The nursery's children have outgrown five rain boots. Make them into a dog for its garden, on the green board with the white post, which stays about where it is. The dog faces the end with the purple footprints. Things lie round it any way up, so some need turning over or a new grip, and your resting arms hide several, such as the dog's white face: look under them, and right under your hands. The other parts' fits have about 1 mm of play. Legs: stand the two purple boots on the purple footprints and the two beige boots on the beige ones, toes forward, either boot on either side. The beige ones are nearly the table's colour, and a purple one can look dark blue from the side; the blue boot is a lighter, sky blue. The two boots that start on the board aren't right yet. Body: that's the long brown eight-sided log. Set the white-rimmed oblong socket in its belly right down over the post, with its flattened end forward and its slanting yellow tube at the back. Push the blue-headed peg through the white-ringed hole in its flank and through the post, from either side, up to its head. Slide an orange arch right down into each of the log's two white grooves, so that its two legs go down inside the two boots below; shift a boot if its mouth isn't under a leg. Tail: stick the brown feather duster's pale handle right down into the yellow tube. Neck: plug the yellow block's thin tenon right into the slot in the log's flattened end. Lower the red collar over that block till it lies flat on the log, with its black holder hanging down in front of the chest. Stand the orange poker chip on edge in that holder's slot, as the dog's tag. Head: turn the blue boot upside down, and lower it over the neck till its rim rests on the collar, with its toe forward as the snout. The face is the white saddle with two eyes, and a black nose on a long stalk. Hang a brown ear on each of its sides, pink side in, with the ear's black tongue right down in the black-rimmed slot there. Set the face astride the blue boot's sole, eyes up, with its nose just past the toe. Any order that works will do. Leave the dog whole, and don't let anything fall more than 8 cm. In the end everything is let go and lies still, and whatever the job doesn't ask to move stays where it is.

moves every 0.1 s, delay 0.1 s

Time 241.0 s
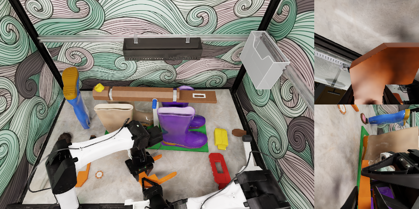C550 R485692303450533580496407537021 L483694306506593464586513549040

R500500500500500500494
hold
hold
hold
R500500500500500500486
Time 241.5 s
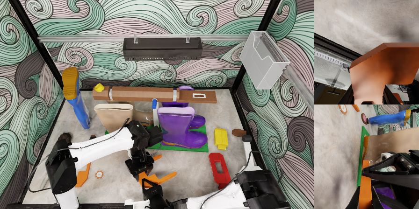C550 R485692303449534579495407537014 L483694306506593464586513549040

R500500499500500500486
R500500500500500500487
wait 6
L501500500500500500519
L501500500500501500519
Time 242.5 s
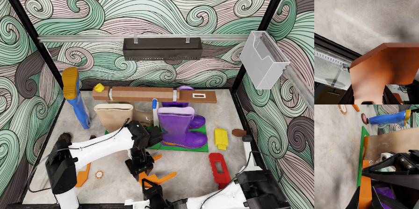C550 R485692303449534579495407537014 L483694306506593464586513549040

L501500500500500500516
hold
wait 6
L500492504
L500484507
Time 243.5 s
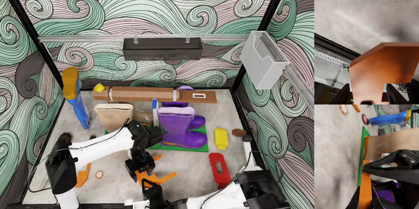C550 R485692303449534579495407537014 L483694306506593464586513549057

L498477509
L494477509
L490478513502500502500
L490477518506501499500
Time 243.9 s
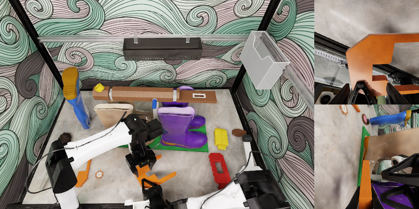C550 R485692303449534579495407537014 L485686310511594467586508550057

L489474524511501497500
L489469529515500494500
L490471525514500494500
L490468525516500493500
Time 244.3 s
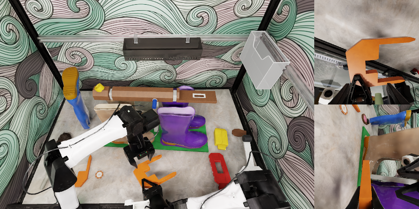C550 R485692303449534579495407537014 L484679317516596476586498551057

L491466527517501493500
L492471525515501494500
R500483505500503505490 L492467530518500492500
R500466510501506509490 L491463532520500491500
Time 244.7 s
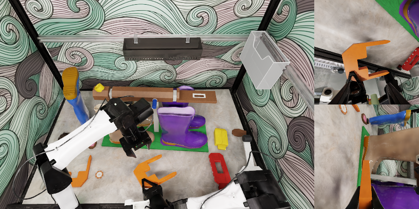C550 R485692303449534579495407537014 L484669324525596490585484550057

R500444516501509514490 L492457539523500489500
R499427519501511519490 L494452543525500487500
R502420520501511521490 L496452545526500487500
R506423520502511519490 L497453545526501487500
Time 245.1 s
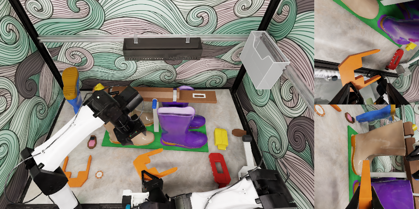C550 R485677308453526584512407536014 L481657334535593507582466547057

R509427520502511517490 L498452546526501486500
R510427520502511517490 L498450547527500486500
R512427520502510517490 L498446547528500485500
R513425520502509517490 L500443546529501485500
